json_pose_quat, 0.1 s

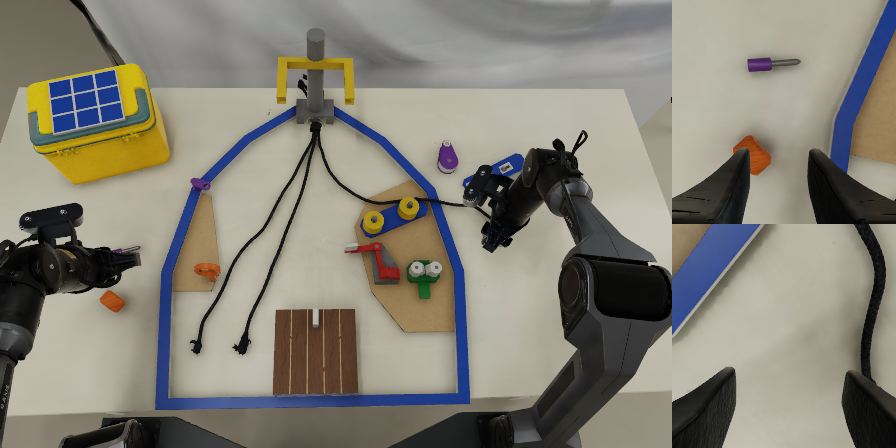R 368 -337 63, -2 0 -100, 79 -61 -2, 56. L 261 352 151, 35 7 -93, 21 -98 0, 30. Camera 9 14 857, 42 -5 -90, -2 -100 5
{"right": {"position": [0.368, -0.337, 0.063], "rotation": [0.007, -0.898, -0.440, 0.008], "gripper": 0.056}, "left": {"position": [0.261, 0.352, 0.151], "rotation": [0.018, -0.977, -0.105, -0.183], "gripper": 0.030}}

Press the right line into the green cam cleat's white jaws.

{"right": {"position": [0.381, -0.339, 0.060], "rotation": [0.007, -0.896, -0.443, 0.008], "gripper": 0.043}}
